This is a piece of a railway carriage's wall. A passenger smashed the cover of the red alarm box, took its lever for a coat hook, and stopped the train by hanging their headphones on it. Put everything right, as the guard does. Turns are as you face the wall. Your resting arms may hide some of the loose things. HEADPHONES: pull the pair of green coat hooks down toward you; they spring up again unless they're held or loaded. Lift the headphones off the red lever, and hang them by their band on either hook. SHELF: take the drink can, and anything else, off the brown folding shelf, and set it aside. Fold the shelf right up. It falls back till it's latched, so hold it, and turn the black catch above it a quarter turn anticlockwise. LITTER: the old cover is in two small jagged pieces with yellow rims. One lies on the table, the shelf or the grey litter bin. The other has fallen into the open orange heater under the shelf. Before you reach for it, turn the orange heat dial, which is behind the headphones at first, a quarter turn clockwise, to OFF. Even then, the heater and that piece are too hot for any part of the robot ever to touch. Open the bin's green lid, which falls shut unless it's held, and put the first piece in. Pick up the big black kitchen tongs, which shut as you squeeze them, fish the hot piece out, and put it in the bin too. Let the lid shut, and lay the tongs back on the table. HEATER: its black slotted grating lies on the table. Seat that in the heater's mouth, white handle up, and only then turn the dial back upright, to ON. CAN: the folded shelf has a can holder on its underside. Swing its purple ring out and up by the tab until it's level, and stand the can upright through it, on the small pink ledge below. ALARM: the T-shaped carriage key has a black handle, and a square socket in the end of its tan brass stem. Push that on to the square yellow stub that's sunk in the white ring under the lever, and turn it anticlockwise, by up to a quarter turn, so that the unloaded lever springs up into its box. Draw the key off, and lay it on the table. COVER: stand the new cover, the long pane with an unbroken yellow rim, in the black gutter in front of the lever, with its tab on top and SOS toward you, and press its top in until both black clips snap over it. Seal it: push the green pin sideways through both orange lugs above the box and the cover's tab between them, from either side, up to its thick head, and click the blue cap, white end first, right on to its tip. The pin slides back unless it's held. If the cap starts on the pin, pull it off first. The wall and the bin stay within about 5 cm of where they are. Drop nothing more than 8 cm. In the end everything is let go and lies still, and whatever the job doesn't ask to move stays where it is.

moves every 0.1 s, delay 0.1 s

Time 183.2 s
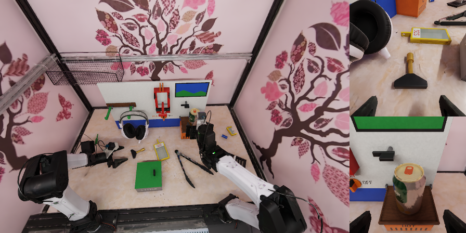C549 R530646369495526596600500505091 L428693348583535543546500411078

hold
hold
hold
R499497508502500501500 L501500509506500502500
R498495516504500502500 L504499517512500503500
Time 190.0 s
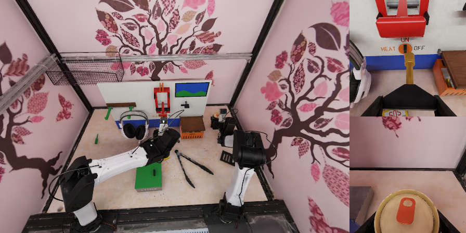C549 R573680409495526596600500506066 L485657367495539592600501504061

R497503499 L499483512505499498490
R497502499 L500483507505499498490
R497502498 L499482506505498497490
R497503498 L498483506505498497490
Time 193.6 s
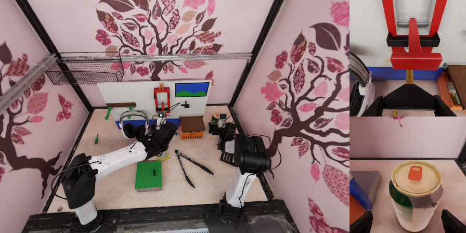C549 R571682397493530595600502506086 L482652374492535593600500508061

R476478465491498533489 L508503510
R471482468488498539492 L509507507499503501490
R469483471488498542489 L509509506499503501490
R469482471488498543492 L509509506499503501490
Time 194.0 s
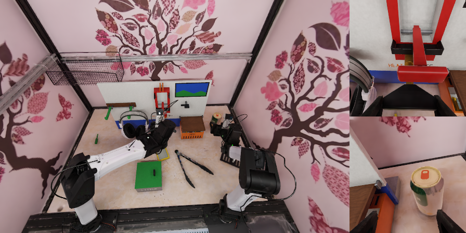C549 R566669387484529594596528507073 L481650375491534594600499509061

R467481471489497544489 L509509506499503500490
R466479472489497544492 L509509506499503500490
R466476473490497544489 L509508506
R467474474491497544493 L507507504
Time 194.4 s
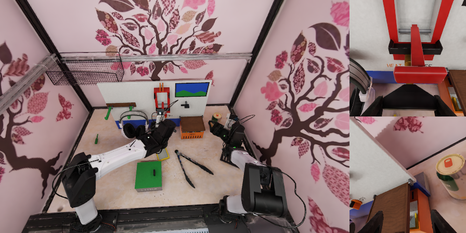C549 R558659379471526592577564507059 L482651376493535594600500508061

R467475473490496544489 L504503502
R468476473489496544492
R468477473489496544489 L500498500
R469477473488496544492
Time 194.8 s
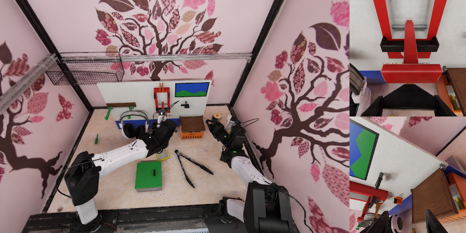C549 R548649371458516589545589505045 L483652377494535593600500506061

R475483478489497538493
R481486484490498531500
R490494491493499520500
R497498496495500512500
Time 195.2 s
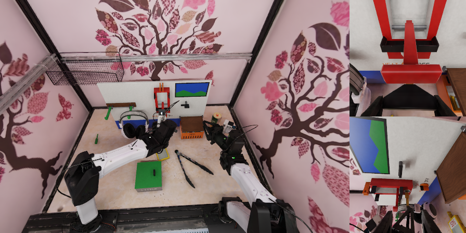C549 R540643364450509586512599496037 L483652377494535593600500506061

R500500499498501506500
R501499500499501503500
hold
hold
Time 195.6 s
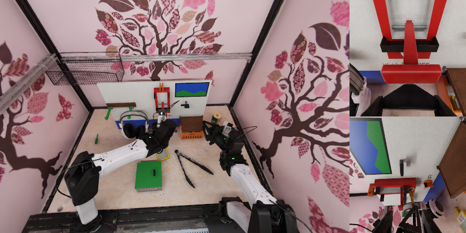C549 R540643364450509586505600492037 L483652377494535593600500506061

hold
L500499501498499500490
L500500502497498500490
L500501502497498500490
